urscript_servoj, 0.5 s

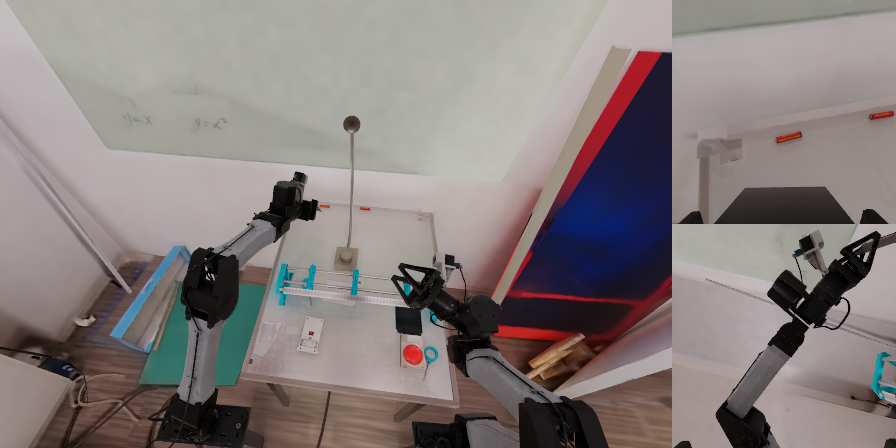R joints 6 72 23 62 -50 88, 307 -144 277, 53 83 13, 24 0 -97, 94. L joints -15 130 106 -4 0 -1, 632 138 180, 86 -23 -46, -26 -97 0, 79. Camera -64 -4 883, 65 3 -76, 7 -100 2
servoj([0.1093, 1.2610, 0.3960, 1.0786, -0.8801, 1.5299]) # right
rq_move(3) # right
servoj([-0.2629, 2.2743, 1.8580, -0.0630, 0.0017, -0.0140]) # left
rq_move(43) # left

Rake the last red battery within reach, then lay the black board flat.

servoj([0.1093, 1.2611, 0.3960, 1.0749, -0.8801, 1.5299]) # right
rq_move(0) # right
servoj([-0.2656, 2.4188, 1.9963, 0.0257, 0.0050, -0.0060]) # left
rq_move(81) # left
